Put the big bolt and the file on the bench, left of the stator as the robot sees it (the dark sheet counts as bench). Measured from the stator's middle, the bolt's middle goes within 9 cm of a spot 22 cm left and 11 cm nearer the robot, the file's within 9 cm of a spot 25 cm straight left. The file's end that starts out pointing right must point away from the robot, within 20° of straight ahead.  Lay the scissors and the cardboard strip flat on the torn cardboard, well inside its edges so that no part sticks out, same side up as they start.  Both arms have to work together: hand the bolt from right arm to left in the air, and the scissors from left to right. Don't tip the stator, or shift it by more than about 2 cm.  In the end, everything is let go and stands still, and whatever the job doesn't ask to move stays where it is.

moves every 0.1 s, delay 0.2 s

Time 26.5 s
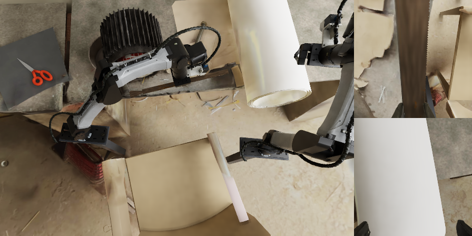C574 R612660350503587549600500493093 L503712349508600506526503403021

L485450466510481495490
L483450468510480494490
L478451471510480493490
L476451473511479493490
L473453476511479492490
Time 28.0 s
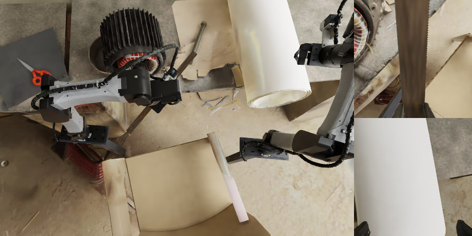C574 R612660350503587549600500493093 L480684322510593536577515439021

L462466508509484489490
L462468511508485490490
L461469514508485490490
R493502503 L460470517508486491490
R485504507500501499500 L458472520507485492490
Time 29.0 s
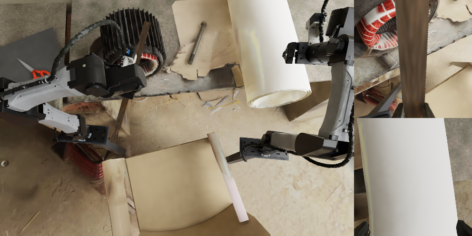C574 R601662353501587548600500498092 L456671331512587547595504469021

R473510522501510497500 L457481520505490496490
R472510522502510497500 L458482520505491497490
R473509521503510497500 L459484518504492497490
R473507521504510497495 L462486517503493497490
R473507521504509497495 L464488516502493496490
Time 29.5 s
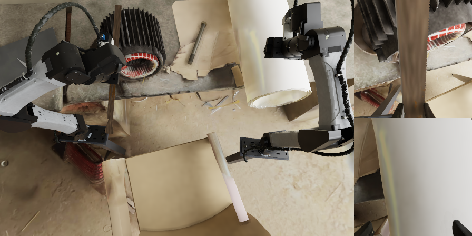C574 R587667361505588547600497495085 L442667341507586551599500487021

R472507522504509497495 L467490517502494495490
R471506523505509498500 L469492518503494494490
R471506523506509498500 L472495519503495494490
R471507522506509498500 L476496521504495493490
R471509522506508498495 L479497523505496493490
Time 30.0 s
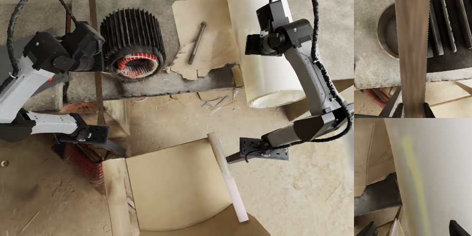C574 R573673367511588546599493490078 L427668350499587549600499503021

R471510522506508499495 L481497525505496493490
R472512522506508499500 L483498526506496493490
R472513522506508499500 L483498527506497493490
R471514523507508499500 L484501528506497493490
R471515523507507500500 L484503529505497494490
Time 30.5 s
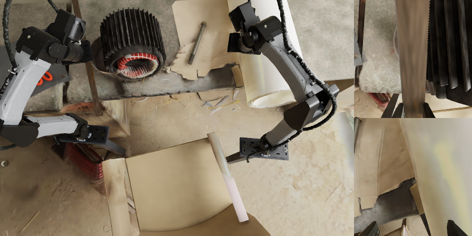C574 R561681374515587546598491485073 L415673359496588546599496516021

R472516524507507500494 L485504529505498494490
R472516524506507500494 L485505529505499495490
R471516525507507500494 L484505528505499495490
R471517524507507500500 L483505528505500496490
R471517523506506500500 L483506527505501497490
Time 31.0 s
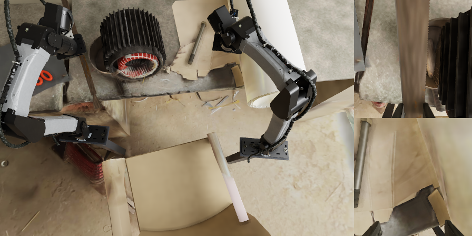C574 R549690381518586548598491480067 L405680368495590543596493526021

R471517524506506501500 L482506526504501497490
R471517524507506501495 L482507524503502498490
R471519523507506501495 L481508523502502498490
R471520521507505500500 L481509521501503498490
R470521521507505500500 L480510520500504499490
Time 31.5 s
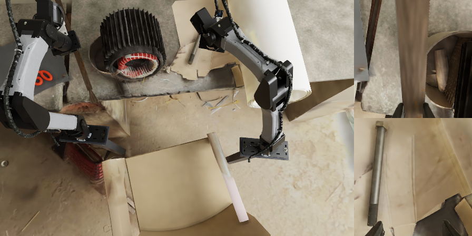C574 R537699390518585550597494475062 L396689375496593537595492531021

R472523520507505500500 L481511518499505499490
R472524519507505501500 L482512517498506499490
R476525516506505500500 L483514516497508499490
R478525515506505500500 L483515517497508499490
R485522511506504500500 L484515517497509499490
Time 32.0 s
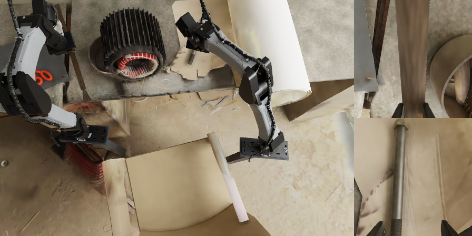C574 R525710397518583553596497472061 L386700380496596526595495531021

R491519508505503499500 L485515517498509499490
R496511506505503499500 L487516516498509499490
R500508505504503498500 L488517515498509499490
R502509502502502497500 L490520514498509499490
R503510500501502496500 L491520514499508499490
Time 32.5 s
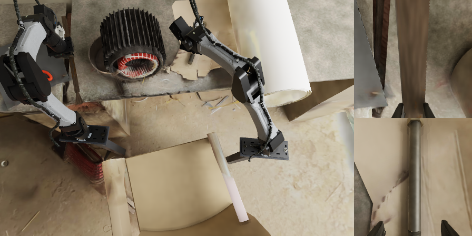C574 R519716400517581556595501470061 L379715381499599512597498524021

R503510499500502496500 L494509513501506499490
R503510499500502496500 L497508511502505499490
R503510499500502496500 L498506509502504499490
R503509500501502496500 L499508508502504499490
R503508500501502496500 L500505505501503499490
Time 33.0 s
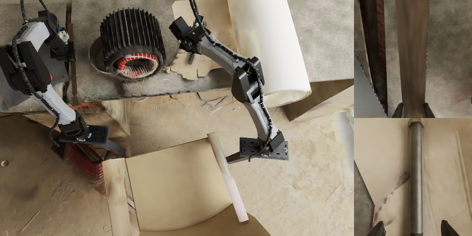C574 R519716401517581557595502470061 L376725383500600506598499518021

R503508500501501496500 L501504503
R503508500501501496500 L501503503
R503508499501501496500 L501503502
R503508499500501496500 L501504502
R503507499500501496500 L501500503
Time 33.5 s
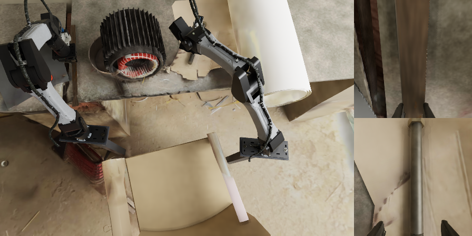C574 R519716401516580557595502469061 L376730384500600506599499515021

R503506499501501496500 L501500503
R503506499501501496500 L501500503
R503506499501501496500 L502501502
R503506499501501496500 L502499502
R503506499501501496500 L502497503
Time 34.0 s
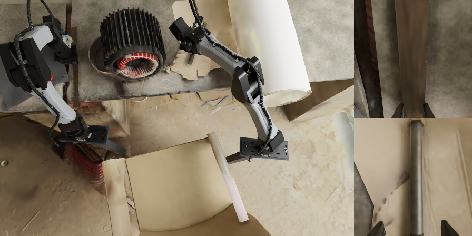C574 R519717401517581557595502469061 L375733384500600506599499515021

R503505499500501496500 L501495503
R502505500500501497500 L502494503
R502504500 L502494502
R502502500 L502494502
L502494502
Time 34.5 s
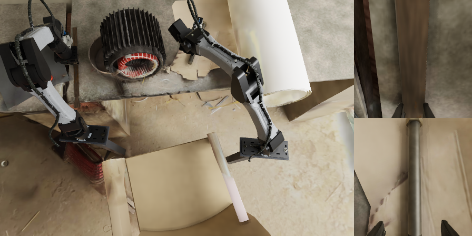C574 R519718400519580557595500469061 L375734384500600506599499515021

L502494502
L502494502
L501494502
L501494503
L500494503
L500494503
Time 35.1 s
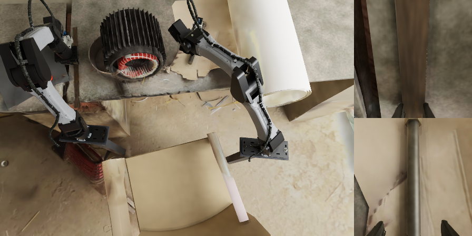C574 R519718400520580557595499469061 L376734384501600506599498515021

L500494503
R499498501 L500495503
R499498501 L500494503
R499498501 L500495503
L499495503
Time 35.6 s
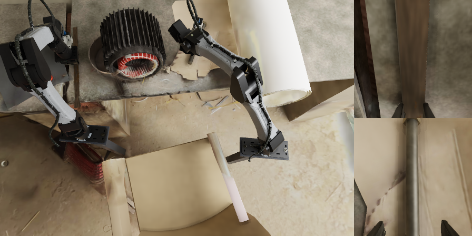C574 R520718400520580557595498468061 L376734384501600506599498515021

L499495503
L499495503
L499495503
L500495502
L500496502
L500497501
L500497501
R501506505 L500497501500500500522
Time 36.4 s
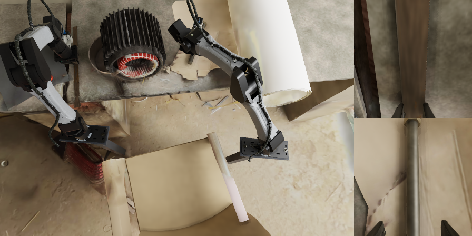C574 R520718400520580557595498468061 L376734384501600507599498515021

R503512510 L500497501500500500522
R504521515500500500495 L500497501500500500519
R505527520500500500495
R507528521 L501492497
R507527521 L502484497
R504519517 L506470495500500497500
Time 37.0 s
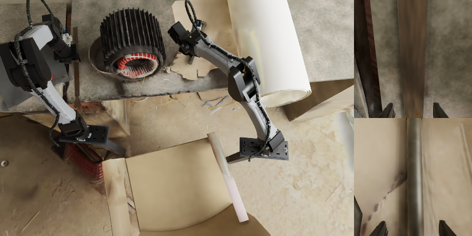C574 R520725403521580556595497468056 L376732385501600507599498515042

R501515512501498502500 L510461491501499496500
R500512508 L511463489501499496500
R501513507 L516464485501498494500
R504517504 L521467482500497493500
R505519503 L523469481499497492500
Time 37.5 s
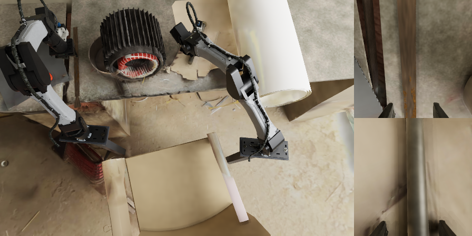C574 R521730407521579558594499467056 L377721385504599510599495514042

R506518502498499500494 L526467482500496491500
R505518502498499500494 L529466482501496490500
R507518502 L529471483500497491500
R508518502497499499500 L532471483501497491500
R508518501497499499500 L533470483501496490500
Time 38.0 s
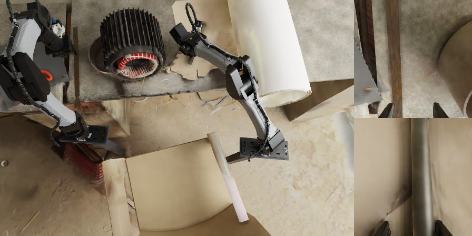C574 R520731408520578559595500468050 L383708379512598513597486517042

R508519501497499499500 L530475485500496491500
R508519501497499499492 L531473485500496491500
R508519501497499499492 L532472485500496491500
R509519501496499499495 L528478486500497492500
R509519500496499499460 L530475485501496492500
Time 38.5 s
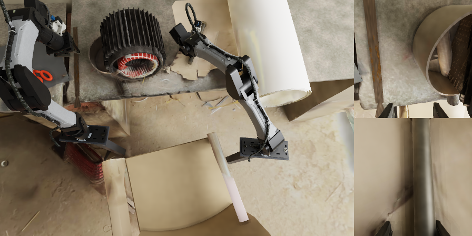C574 R519731408520578560595501468045 L393696375521596516595476519042

R509519500496499499460 L532474485501496491500
R505519501496498501479 L527480488500497492500
R503520501495498502480 L529478488500496492507
R504520500495498501480 L531477487500496492507
R503519500495498502480 L526483489500497493500
